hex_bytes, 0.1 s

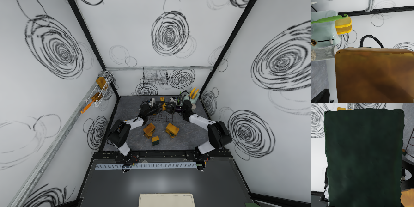R 83 609 460, -99 1 16, 3 99 12, 53. L 73 616 492, 88 -7 48, -1 -99 -13, 84. Camera 889, 0 77 64, 100 0 0

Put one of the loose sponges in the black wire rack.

87981582B7B4844846CE284280B75981381B82414D
